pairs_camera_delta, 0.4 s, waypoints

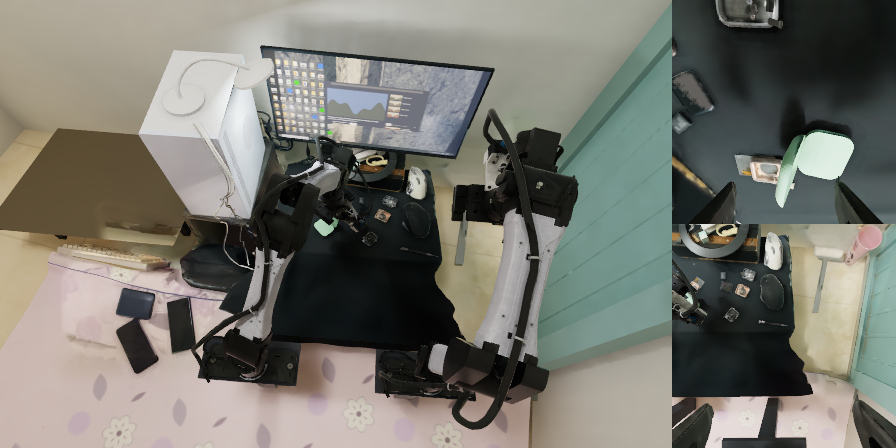R 279 -29 746, 3 4 100, 100 8 -3, 92. L -2 -30 1143, 5 39 92, -67 69 -26, 62. Camera 1062, 1 -48 -88

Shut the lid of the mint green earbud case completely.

R: position x=+0 y=+0 z=+0 rotation rx=+0.1 ry=+0.0 rz=+0.0 | L: position x=-12 y=-3 z=+18 rotation rx=+0.3 ry=+2.3 rz=+0.7 grip=+1
